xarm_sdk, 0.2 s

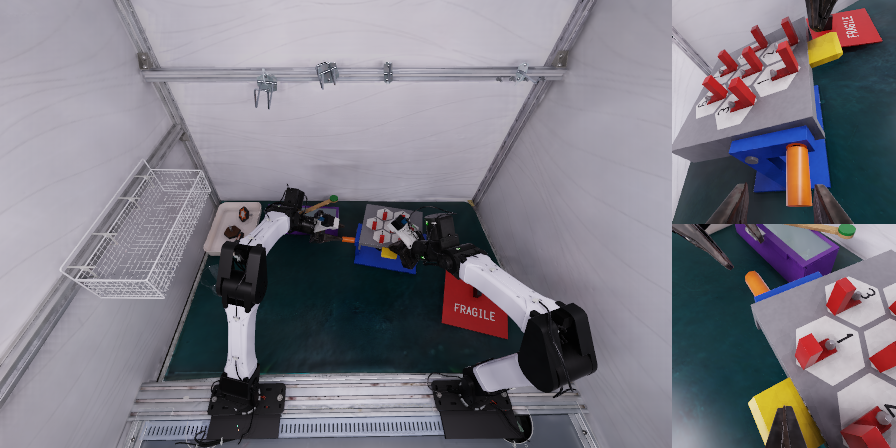R 368 -119 196, 53 60 -61, 75 -67 -1, 0. L 447 46 184, 1 -93 -36, -89 16 -43, 37. Camera -133 64 887, 66 -1 -75, -2 -100 0
right.set_servo_cartesian([368.2, -118.9, 196.2, -179.2, -52.6, 47.6])
right.set_gripper_position(0)
left.set_servo_cartesian([446.6, 45.8, 183.6, -130.2, -55.8, -144.6])
left.set_gripper_position(344)

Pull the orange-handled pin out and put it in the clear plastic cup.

right.set_servo_cartesian([364.7, -119.6, 172.0, -176.4, -49.6, 45.4])
left.set_servo_cartesian([446.6, 30.3, 153.2, -133.8, -57.5, -143.6])
left.set_gripper_position(346)
